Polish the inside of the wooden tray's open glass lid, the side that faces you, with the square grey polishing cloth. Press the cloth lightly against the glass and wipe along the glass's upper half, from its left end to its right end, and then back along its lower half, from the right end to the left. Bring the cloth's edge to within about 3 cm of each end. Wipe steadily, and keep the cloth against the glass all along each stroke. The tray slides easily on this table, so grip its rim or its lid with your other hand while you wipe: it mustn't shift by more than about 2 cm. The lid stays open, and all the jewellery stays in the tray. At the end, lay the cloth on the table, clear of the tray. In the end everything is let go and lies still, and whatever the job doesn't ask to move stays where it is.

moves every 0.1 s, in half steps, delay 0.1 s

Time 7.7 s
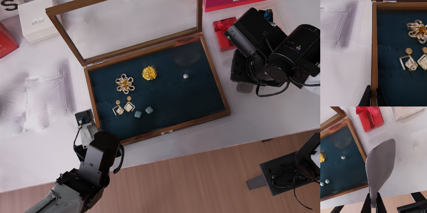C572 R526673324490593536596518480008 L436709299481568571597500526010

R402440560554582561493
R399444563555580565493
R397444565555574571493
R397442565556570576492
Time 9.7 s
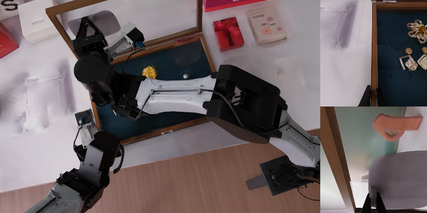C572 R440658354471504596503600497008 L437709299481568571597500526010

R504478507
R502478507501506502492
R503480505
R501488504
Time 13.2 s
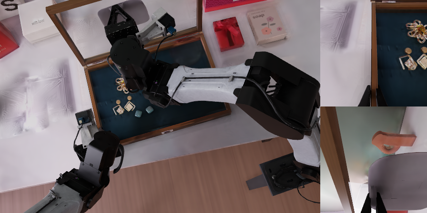C572 R459658362470507595507600495008 L437709299482568571597500525009

R605468540506506510492
R606468538506506510492
R606470536506506510492
R606470536504506509492
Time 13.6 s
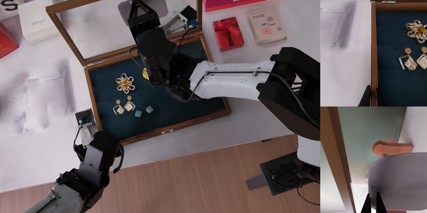C572 R473657366470507595506600495008 L437709299482568571597499525009

R601472532504506509492
R593472530504506509492
R582476527506506510492
R573478522506506510492
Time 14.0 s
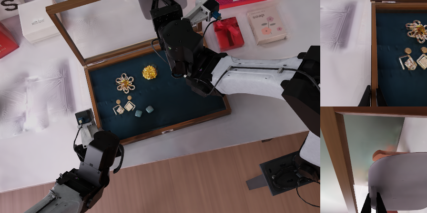C572 R483656369470507595506600495008 L437709299482568571597499525009

R556494514506506508492
R543508508504506507492
R534530503504506507492
R525550501503506505492
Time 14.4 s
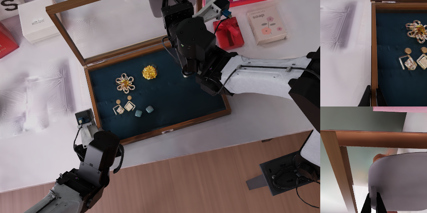C572 R489657370471505596504600496008 L437709299482568571597499525009

R515572500503504505492
R511584499
R509590496
R512590495
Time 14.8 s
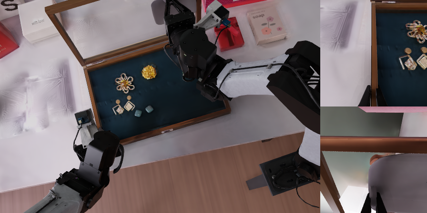C572 R488668370471503596502600497008 L437709299482568571597499526009

R515578492
R515568490
R509542490
R499518487
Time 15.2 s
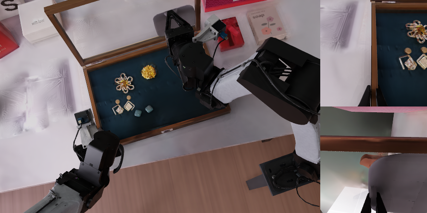C572 R488679369471504596503600497008 L437709299481568571597499526009

R484500483
R468496481
R448496479
R439498481
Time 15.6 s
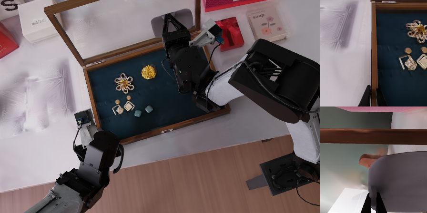C572 R483680368472503596502600498008 L436709299481568571597499526009

R438500485
R438502483
R438502483
R441504481
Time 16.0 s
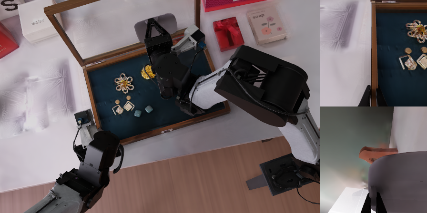C572 R474680365473502596501600498008 L436709299481568571596499526009

R441504481
R441504481
R439504481
R439506481
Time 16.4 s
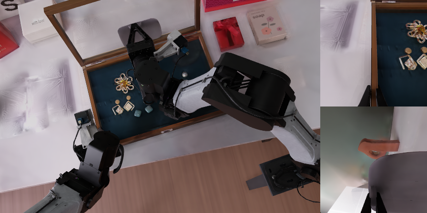C572 R463680362473502596500600498008 L436709299481568571596499526009

R441508481
R441508481
R445508482497502495492
R450506484497502495492
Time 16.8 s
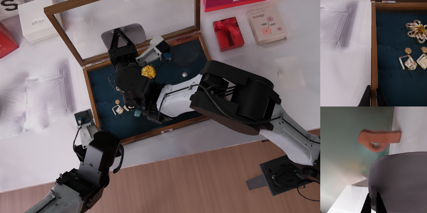C572 R452680359473501596499600498008 L436709299481568571596499526009

R463506490498502493492
R471508492498502493492
R476508495
R476508495
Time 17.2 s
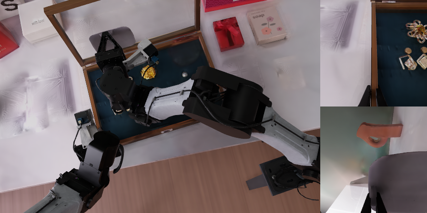C572 R446680357474502596500600498008 L436709299481568571596499526009

R480506497
R485506496
R485504496
R485504496
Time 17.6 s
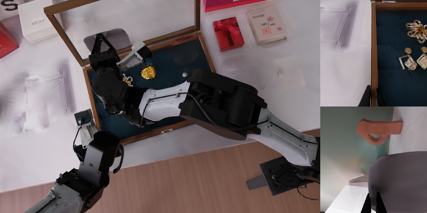C572 R442680356474502597501600498008 L436709299481568571596499526009

R482502497
R488502499
R492504498
R498504499
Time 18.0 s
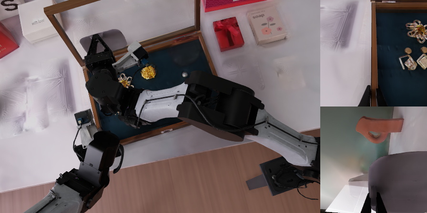C572 R440679356474503597501600498008 L436709299481568571596499526009

R498504499
R498504501
R500500500500500500492
hold
hold
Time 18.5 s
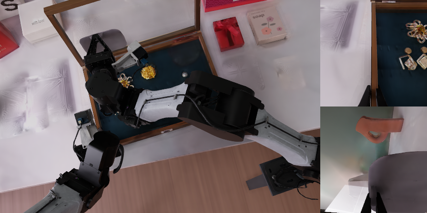C572 R440679356474503597501600498008 L436709299481568571596499526009

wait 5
R526494495
R553490488
R598480484494500498492
R630462482490500499492
R648446489481500503492
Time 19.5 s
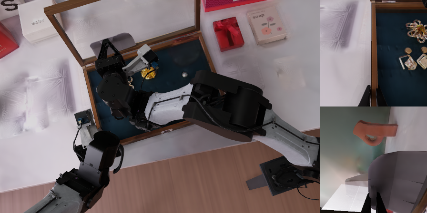C572 R452683353474508596509599494008 L436709299481568571597499526009

R652438497476500506492
R652450499468498497492 L499500502500500500514
R652476497462494487492 L499500502500500500514
R653506495455492475492 L499500502501498496529
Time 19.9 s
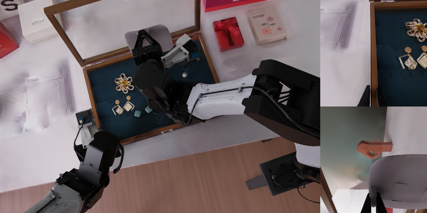C572 R477671354475519595508598482008 L436709299480568571597506522022

R654524491451490468492 L500502500503490488519
R655534487446490470492 L501482498502488484515
R658542484443490474492 L502460499503486482506
R659546480438494483492 L497436497503486480509
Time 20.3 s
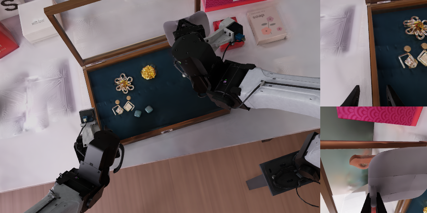C572 R502668357477541588518591463008 L436708298480570569598511518045

R658548476436496490492 L491416504510482478506
R650564461435498494492 L476390512517478476509
R643574451438496497492 L461378514519476476507
R622594434445492495492 L453388512519476476507
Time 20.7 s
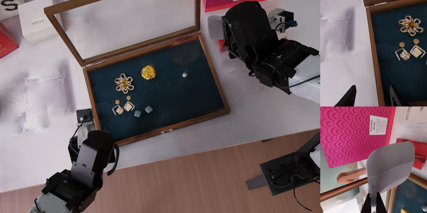C572 R526672358482561577517579441008 L435699295482572567598512514055

R607614422450488492492 L454400510517476478500
R576616407465486492492 L472432511515480477500
R550604402478486496492 L485450517517480478500
R529586402492488500492 L495460524521478477500
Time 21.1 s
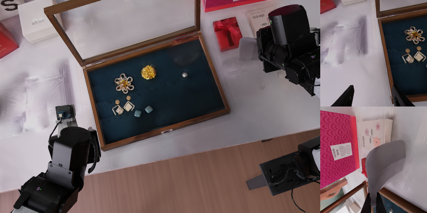C572 R545688348485578561519563424008 L429690293481574565598512515059

R525574411498492501492 L496458530525476476500
R525590411492494498492 L497452534530474475500
R521580425 L498450537530474473500
R516562444 L498452537530476475500
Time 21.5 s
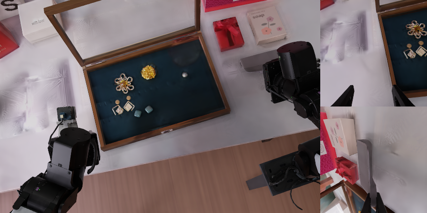C572 R550701334483580557522560423008 L429691292481575563598513514059

R510554455 L499456533527478476500
R505530476 L501468527522482479500
R503514490 L501480517515486483500
R500502500506502502492 L501488511510488488500
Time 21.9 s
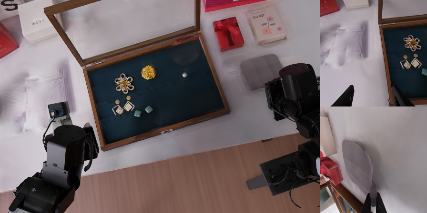C572 R551709327482580557524560423008 L429686296482570569598504521059

R499500502506502502492 L500494506506492493500
R499502502506504502492 L499498502503494497500
hold
L499504498
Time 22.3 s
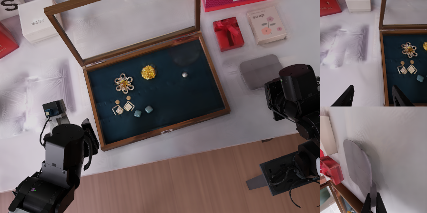C572 R551709327481579558524561424008 L429684297482568571597500525059

L499504498
L501504498
L501504498
L501504498
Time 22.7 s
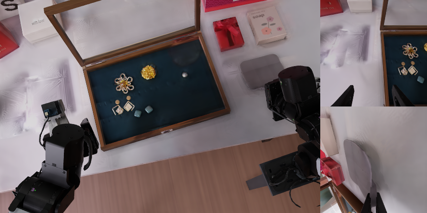C572 R551709327482578559522562425008 L428684297481568571597500526060

L501504498
L501504498
L501504498
L501504498
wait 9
R501500498498498499517
R501500498498498499517
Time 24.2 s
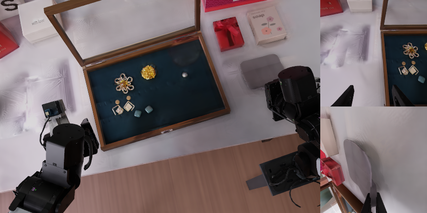C572 R551709327482578560522562425011 L428685297481568571597500526060

R501500498498498499513
hold
hold
hold
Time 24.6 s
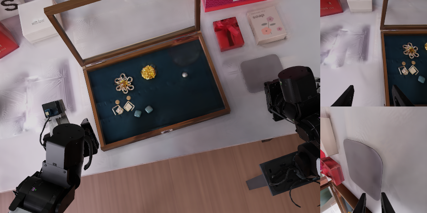C572 R551709327482579559523562425024 L428685297481568571597500526060

R500498500500500500512
R499498502500500500512
R499496502502500501507
R499496502
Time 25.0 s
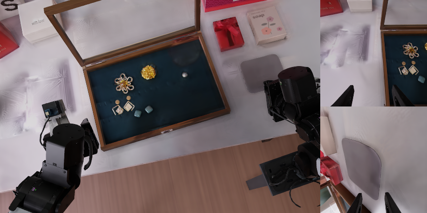C572 R551709326482579558523561425035 L428685297481568571597500526060

hold
hold
R501478496
R503456490
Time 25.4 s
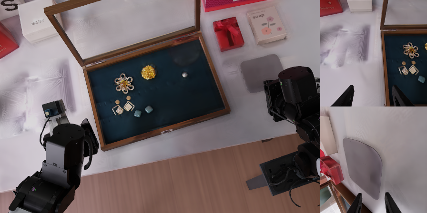C572 R551709326481579559523562425036 L428685297481568570597500526060

R504422485500502500511
R508402477498502499511
R512414472494502498509
R514442464489502495500
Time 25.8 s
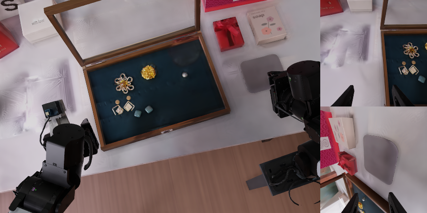C572 R551692326479575563522566428048 L428685297481568570597501526060

R513480468487502494500
R511498476489502495500
R508504486493504496500
R504500493
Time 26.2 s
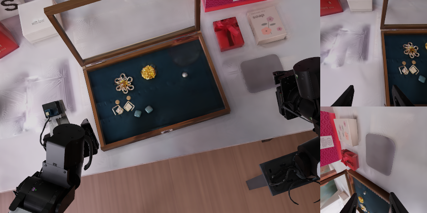C572 R552690323481578559523562425049 L428685297481568570597501526060

R502496499
R501492502
R501492504
R501492504
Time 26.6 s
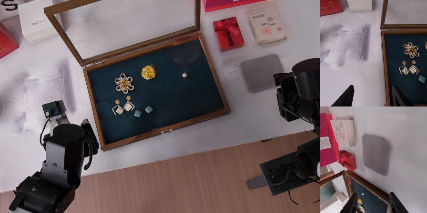C572 R553690322482579558523561424049 L428685297481568570597501526060

R499498502
hold
hold
hold
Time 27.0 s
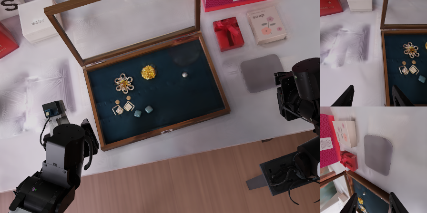C572 R553689322482579559522562424049 L428685297481568570597501526060

hold
hold
hold
hold
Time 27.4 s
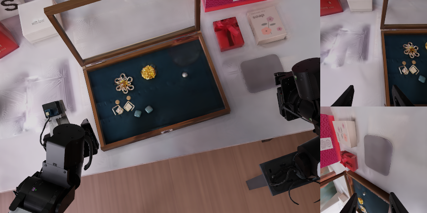C572 R553689322482579559522562424049 L428685297481568570597501526060

hold
hold
hold
hold
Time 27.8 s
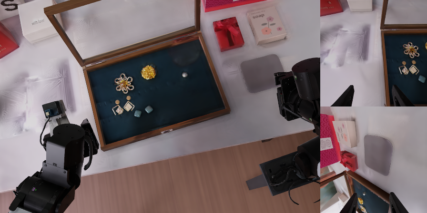C572 R553689322482579559522562424049 L428685297481568570597501526060

hold
hold
hold
hold
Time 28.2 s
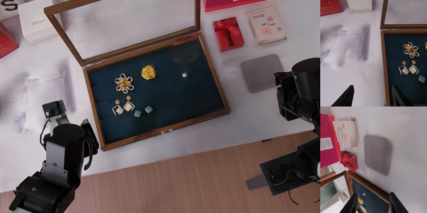C572 R553689322482579559522562424049 L428685297481568570597501526060

done
